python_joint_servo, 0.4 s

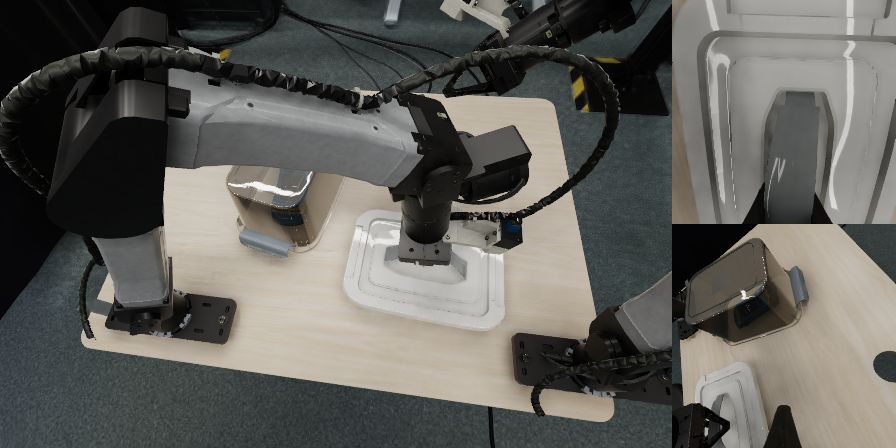R joints 17 103 88 -60 -43 -36, 330 -89 192, -2 71 -70, 85 -36 -39, 0. L joints -70 114 85 -52 5 22, 130 -78 63, -2 -17 -99, -100 4 2, 23. Camera -81 1 556, 44 12 -89, 13 -99 -6
right.servo_j([0.298, 1.791, 1.535, -1.054, -0.758, -0.624])
right.gripper.move(0.000)
left.servo_j([-1.214, 1.990, 1.490, -0.916, 0.079, 0.392])
left.gripper.move(0.023)

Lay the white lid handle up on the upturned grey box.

left.servo_j([-1.215, 1.946, 1.502, -0.949, 0.079, 0.391])
left.gripper.move(0.000)
